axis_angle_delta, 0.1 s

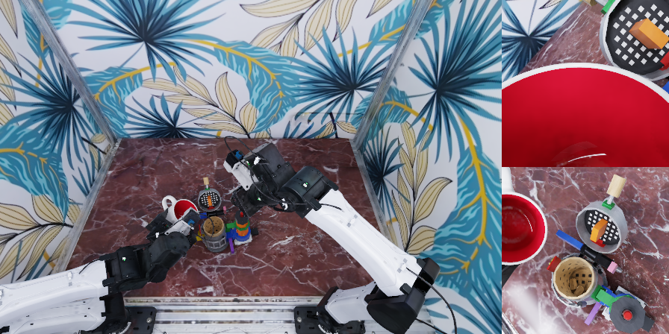R 239 -40 312, 35 55 -76, 70 -69 -17, 29. L 233 140 195, 91 -4 -42, -31 -73 -61, 83. Camera -109 -65 883, 62 -1 -78, 0 -100 1

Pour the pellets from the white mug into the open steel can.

right rotation: 0.58 -0.78 -0.22 0.1; gripper: 3.0
left position: -0.2 0.2 -0.5; rotation: 0.80 0.54 -0.25 0.7; gripper: 7.0
